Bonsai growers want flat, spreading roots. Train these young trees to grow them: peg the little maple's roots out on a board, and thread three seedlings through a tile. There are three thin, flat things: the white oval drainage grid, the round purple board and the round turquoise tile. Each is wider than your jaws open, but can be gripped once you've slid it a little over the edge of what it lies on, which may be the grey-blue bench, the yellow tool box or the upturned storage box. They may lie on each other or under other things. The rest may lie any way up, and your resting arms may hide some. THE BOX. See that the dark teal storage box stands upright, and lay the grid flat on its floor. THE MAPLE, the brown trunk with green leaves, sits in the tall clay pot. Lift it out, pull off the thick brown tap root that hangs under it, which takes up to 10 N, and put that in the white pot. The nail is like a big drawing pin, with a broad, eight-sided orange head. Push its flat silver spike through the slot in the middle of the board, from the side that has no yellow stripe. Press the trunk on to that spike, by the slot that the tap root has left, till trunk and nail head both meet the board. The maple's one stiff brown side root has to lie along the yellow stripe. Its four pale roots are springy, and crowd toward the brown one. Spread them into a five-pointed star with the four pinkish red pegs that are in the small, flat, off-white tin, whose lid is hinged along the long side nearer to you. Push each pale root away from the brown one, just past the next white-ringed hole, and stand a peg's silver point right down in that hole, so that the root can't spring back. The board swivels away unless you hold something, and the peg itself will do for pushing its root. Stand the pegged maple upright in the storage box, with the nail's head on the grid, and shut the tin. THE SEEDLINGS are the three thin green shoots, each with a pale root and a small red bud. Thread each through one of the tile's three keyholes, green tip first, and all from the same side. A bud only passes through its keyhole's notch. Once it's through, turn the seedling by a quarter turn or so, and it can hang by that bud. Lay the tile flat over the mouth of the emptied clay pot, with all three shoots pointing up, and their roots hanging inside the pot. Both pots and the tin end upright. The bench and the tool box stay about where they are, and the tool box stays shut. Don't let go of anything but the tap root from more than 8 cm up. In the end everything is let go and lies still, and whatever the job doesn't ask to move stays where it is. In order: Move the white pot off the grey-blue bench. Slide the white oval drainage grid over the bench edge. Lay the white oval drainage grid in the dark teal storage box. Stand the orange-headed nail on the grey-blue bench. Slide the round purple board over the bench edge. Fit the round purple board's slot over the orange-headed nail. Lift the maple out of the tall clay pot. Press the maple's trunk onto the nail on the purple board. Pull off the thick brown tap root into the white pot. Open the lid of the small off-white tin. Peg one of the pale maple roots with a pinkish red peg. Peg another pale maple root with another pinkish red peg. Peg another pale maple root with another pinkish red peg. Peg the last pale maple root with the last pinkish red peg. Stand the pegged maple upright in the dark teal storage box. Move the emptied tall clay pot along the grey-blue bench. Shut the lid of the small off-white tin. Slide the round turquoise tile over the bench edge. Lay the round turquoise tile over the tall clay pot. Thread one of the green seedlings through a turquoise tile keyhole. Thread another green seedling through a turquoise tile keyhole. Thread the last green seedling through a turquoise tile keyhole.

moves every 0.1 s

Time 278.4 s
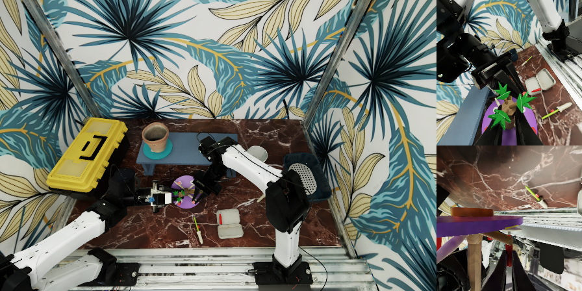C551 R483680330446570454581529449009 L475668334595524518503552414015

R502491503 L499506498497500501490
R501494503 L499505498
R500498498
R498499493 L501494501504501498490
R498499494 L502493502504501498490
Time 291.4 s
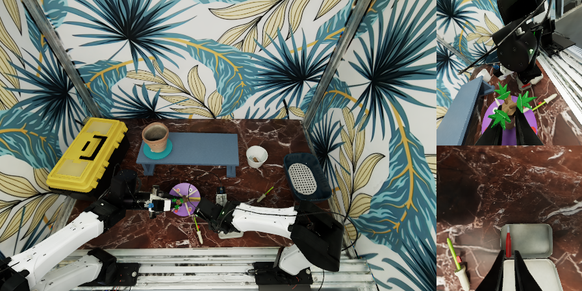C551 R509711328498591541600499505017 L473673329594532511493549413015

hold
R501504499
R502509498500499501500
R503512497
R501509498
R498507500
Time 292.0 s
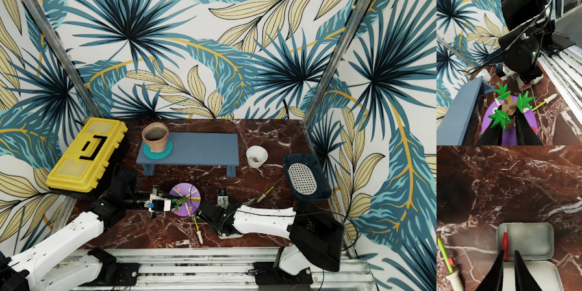C551 R510714328498591541600500505017 L473673329594532511493549413015

R497507500
R499509499
R500511499
R500513499
R501513499498498498500
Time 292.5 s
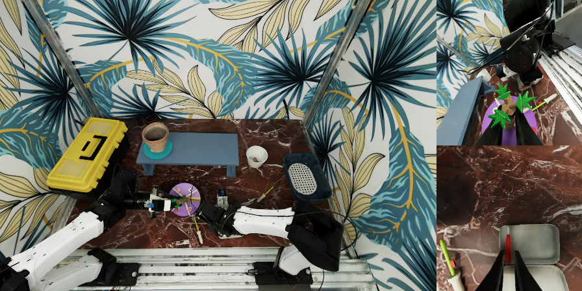C551 R509715328496591542600502505017 L473673329594532511493549413015

R502511498498498498500
R501508498498499498500
R501507498
R502507498
R502507498
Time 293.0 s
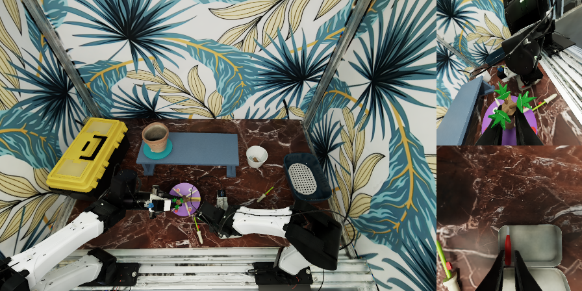C551 R509717328496591542600501506017 L473673329594532511493549413015

R501506498
R501504499
R500502499
hold
hold
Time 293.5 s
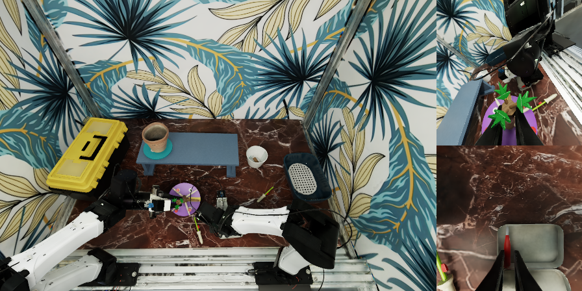C551 R509718328497591541600500506017 L473673329594532511493550413015

R500501499499500500484
R500500500500500500484
R500500500500500500492
R500500500500500500492
R500500500500500500492
R501485500
R501469500
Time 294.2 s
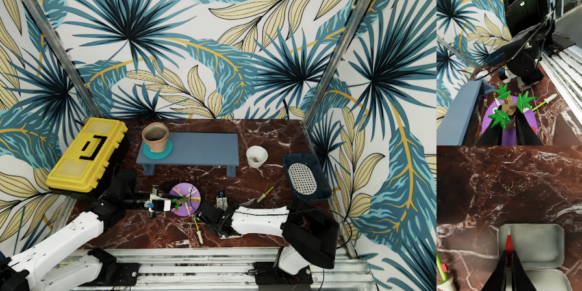C551 R509717327498592540600499507009 L473673329594532511493550413015

R499460500498501502492
R495456502497502504492
R495461501494503505492
R499468499492504504492
R498466498489505506492
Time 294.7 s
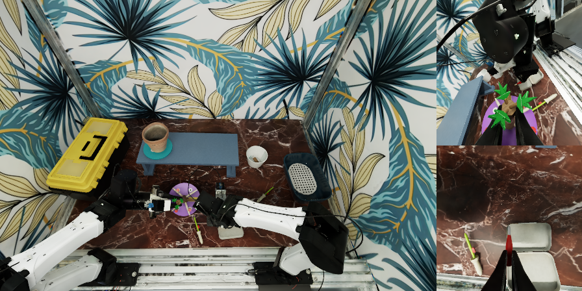C551 R506704328494594535600504505009 L473673329594532511493550413015

R495460498487506508492
R490453499484508512492
R488451498482509514492
R488455496479509514492
R488460493477509513492
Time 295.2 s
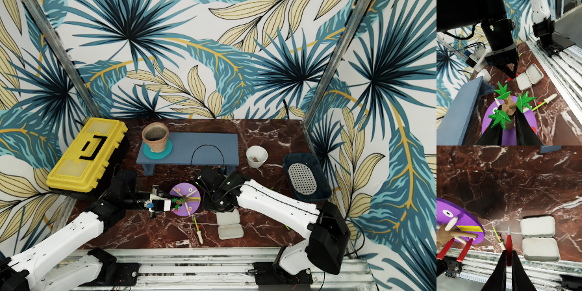C551 R500687331480596520597521493009 L473673329594532511493550413015

R487467492475509513492
R487471491474509513492
R486473491474509514492
R485474491475509515492
R483476491475509515492
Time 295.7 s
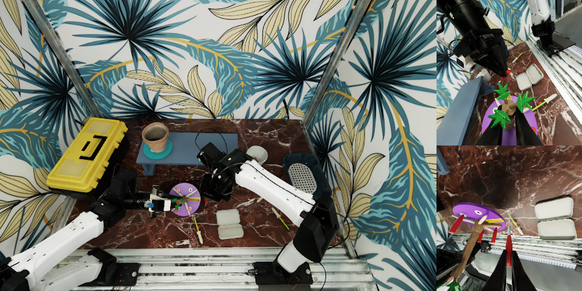C551 R495677332466594497591532474009 L473673329594532511493550413015

R482477492475509516492
R481480494475509516492
R481483495476510517492
R480486496476510517492
R478488497476510518492
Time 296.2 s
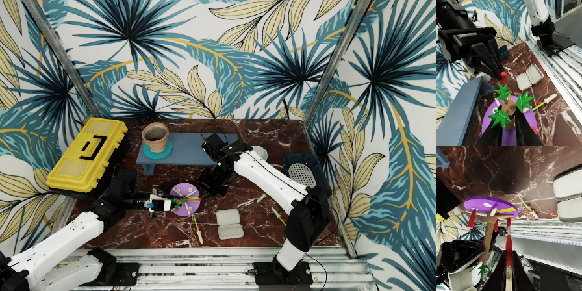C551 R489674332449583477580537453009 L473673329594532511493550413015

R479494500480509517492
R481500501483507515492
R485503501486506512492
R488501501489504509492
R491500503493503507492
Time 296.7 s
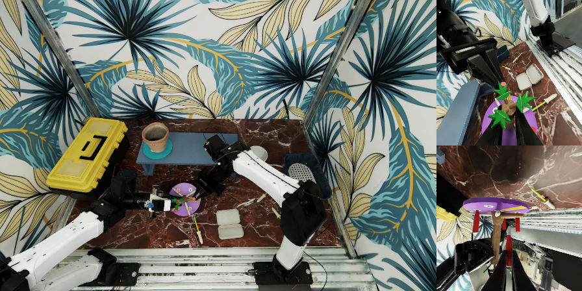C551 R483676332437571468571537441009 L473673329594532511493550413015

R494501503495502505492
R496503504496501504492
R497505504496501503492
R498504503497501503492
R499502501498501503492
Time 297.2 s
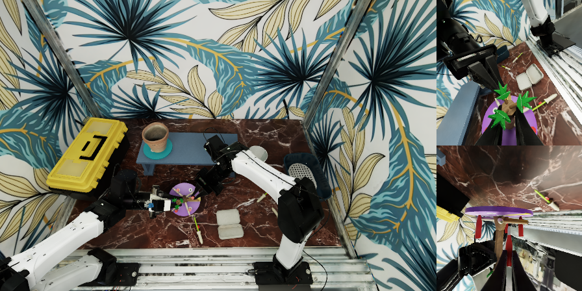C551 R482678334435569468570537439009 L473673329594532511493550413015

R499499500498500503492
R499497500498500502492
R499496500498500502492
R499496500498500502492
R499496500498500502492
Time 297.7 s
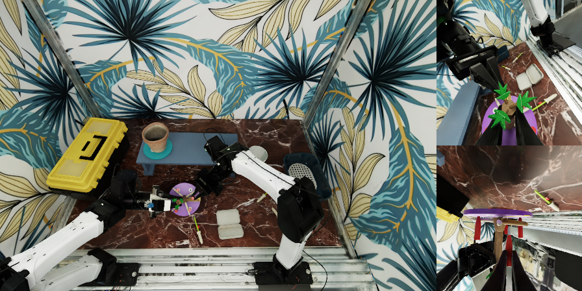C551 R482678334435568467570537439009 L473673329594532511493550413015

R499496500
R499496500
R499497500
R499497500
R499498501
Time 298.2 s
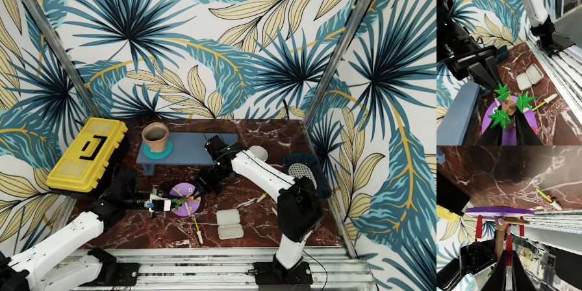C551 R482678334433567467569538438009 L473673329594532511493550413015

hold
hold
hold
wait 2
R501501502498500500492
R501502504496499501492
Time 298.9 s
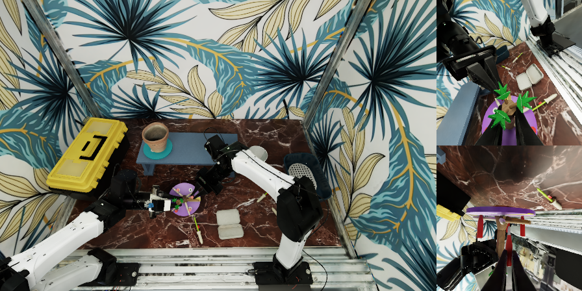C551 R482678334433566466569538438009 L473673329594532511493550413015

R501504505496499501492
R501506504497499501492
R501506502
R500505502
R500503501
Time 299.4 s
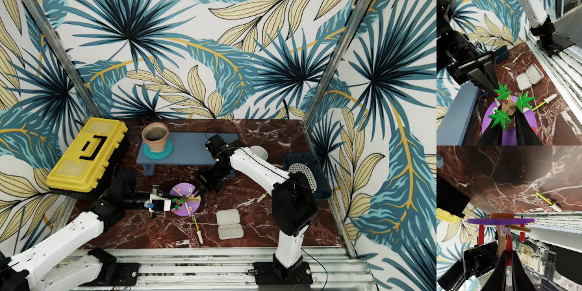C551 R482680337433565464569536437009 L473673329594532511493550413015

hold
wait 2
R499499502
R498498504
R497497506
R497496506
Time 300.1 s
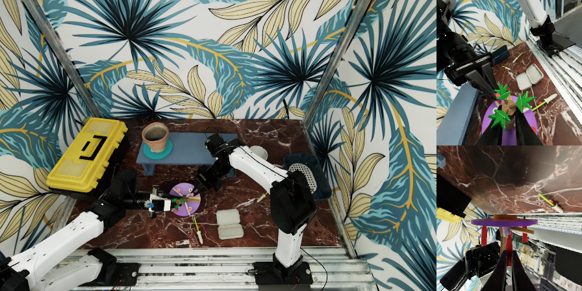C551 R481680338433565464569536437009 L473673329594532511493550413015

R496496505
R496496505
R495496504
R495496504
R495496503
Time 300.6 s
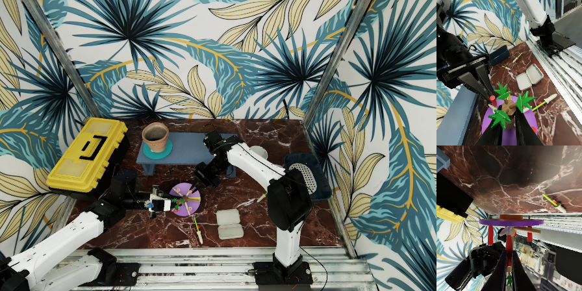C551 R480678340433565464569537438009 L473673329594532511493550413015

R494497502
R496498501
R497499500
R498500499
R498500498
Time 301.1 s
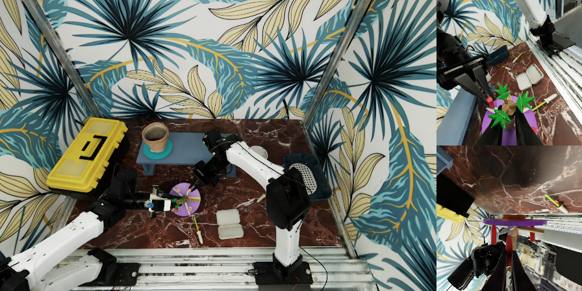C551 R479678341433565464569537438009 L473673329594532511493550413015

R498500499
hold
R499500499
R499501497
R499500497
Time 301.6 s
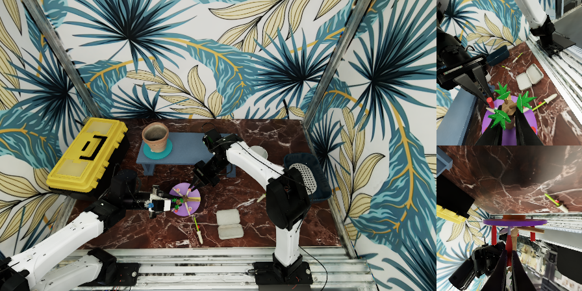C551 R479678341433565464568536437009 L473673329594532511493550413015

R499501497
R499501496
R499501496
R499501496
R499501496
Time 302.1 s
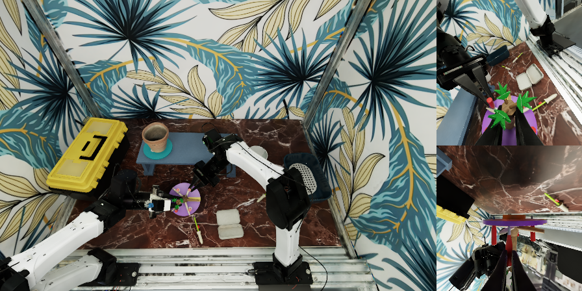C551 R479678341433565464568535436009 L473673329594532511493550413015

R500501497
R501501498
hold
hold
R500498500
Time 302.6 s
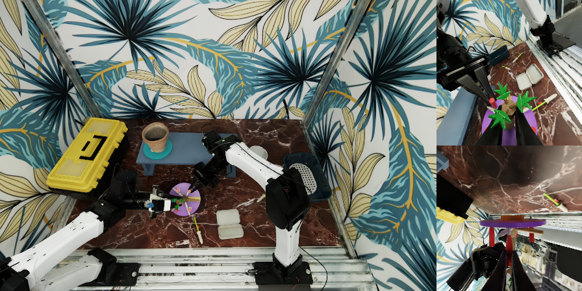C551 R479679340433565463569535436009 L473673329594532511493550413015

R500498500
R500498500
R500498500
R500497500
R500497499
R500497498500500500492
R500496498
R500496498
R500497499
R499497501
R499497501
R499497501
R499497501
R499497501
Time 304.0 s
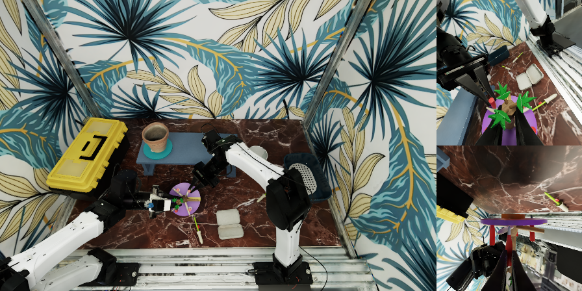C551 R479678340433565463569536437009 L473673329594532511493550413015

R499497501
hold
hold
hold
hold
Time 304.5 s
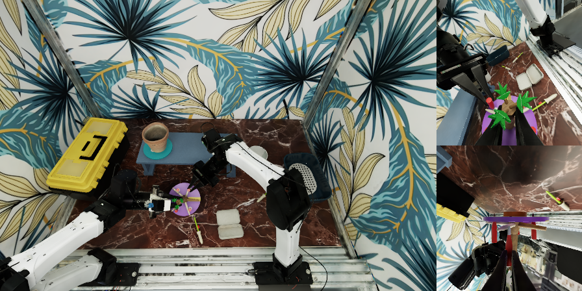C551 R478677340433565464569536437009 L473673329594532511493550413015

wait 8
R501503501
R501504501
R501504501
R501504501
R501504500
R501504500
R501504500
R501504500
R501504500
R501503500
R501502499
R501502499
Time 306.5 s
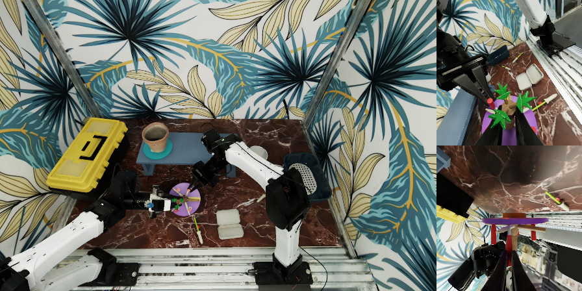C551 R478678340433565463569535436009 L473673329594532511493550413015

R501501499
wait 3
R500500501
R500501502
R500503502
R500504503
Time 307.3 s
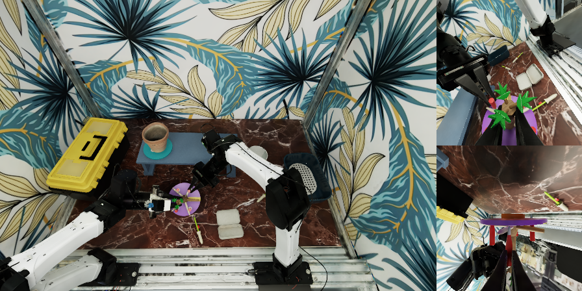C551 R479678340433565463569535437009 L473673329594532511493550413015

R499505503
R499505504
R499504504
R499503503
R499502503
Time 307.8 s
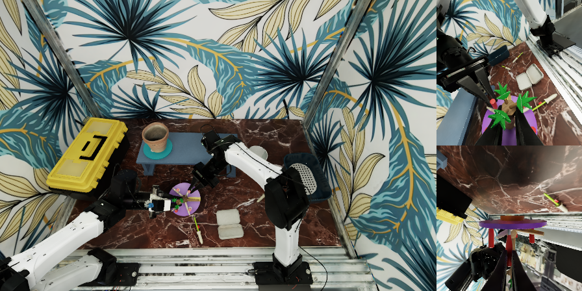C551 R478679340434565462570534437009 L473673329594532511493550413015

R499502503
R499501503
R499501503
R499501503
R499501503
R499500502
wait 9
R500498500
R500497498
R500496498
R500494497
R500494498
R500494499
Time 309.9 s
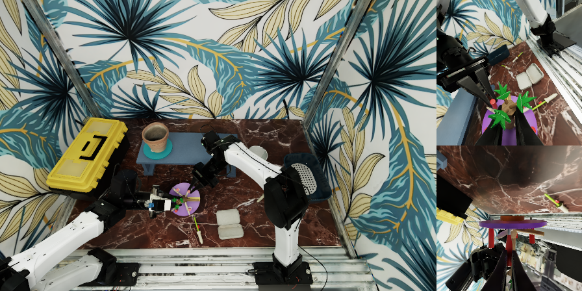C551 R478679340433564462569535437009 L473673329594532511494549413015

R500493500
R501494500
R501495499
R502497498
R502497498
